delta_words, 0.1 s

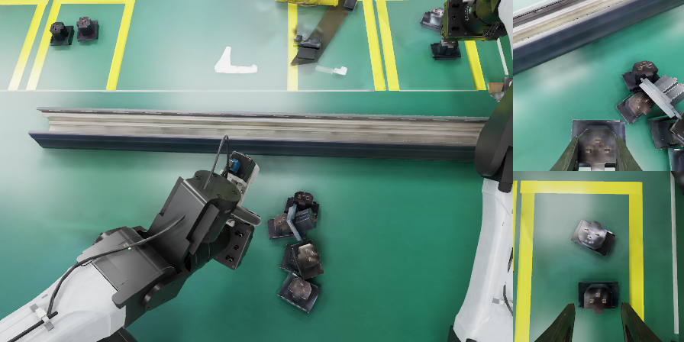R 342 631 599, 1 87 50, 100 0 -2, 45. L -67 611 228, 31 78 55, 87 1 -49, 32. Camera 699, -5 89 44, 100 6 0

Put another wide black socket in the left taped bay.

R up 44 away 1 tipaway 4 tipright 1 close 1 L right 5 up 52 away 8 tipaway 2 tipright 2 close 32
